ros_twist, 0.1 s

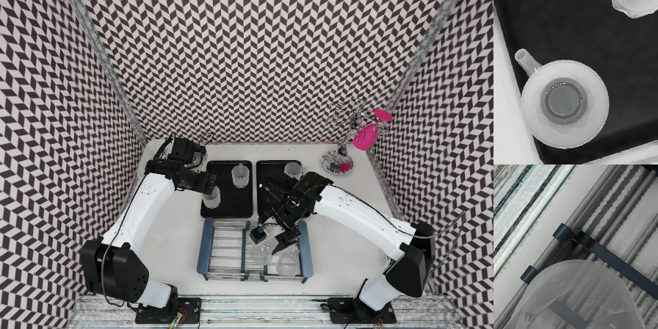R 147 -5 203, -30 44 -84, 82 58 1, 66. L 356 215 210, 44 -19 -88, -28 -96 7, 91. Camera -112 52 887, 63 0 -78, 0 -100 0

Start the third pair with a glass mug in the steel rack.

right_twist: {linear: {x: -0.013, y: 0.022, z: -0.023}, angular: {x: -0.29, y: -0.26, z: 0.26}}
right_gripper: {position: 0.025}
left_twist: {linear: {x: 0.023, y: -0.001, z: -0.014}, angular: {x: 0.18, y: 0.03, z: 0.01}}
left_gripper: {position: 0.091}
